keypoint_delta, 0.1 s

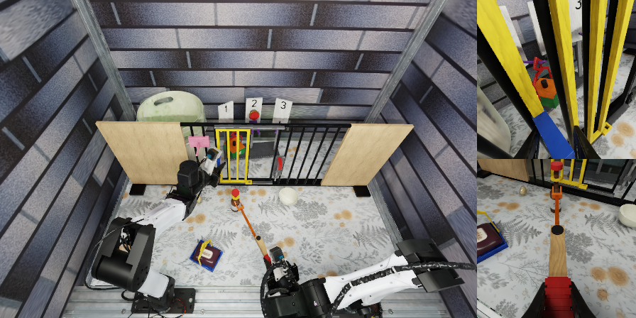R 108 779 227, -36 47 80, 91 -2 42, 23. L -65 682 552, 51 21 84, 82 18 -54, 34. Camera 886, 1 77 64, 100 -1 0

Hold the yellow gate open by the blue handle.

R487499502527499512486500492 L491499495487499510492498501
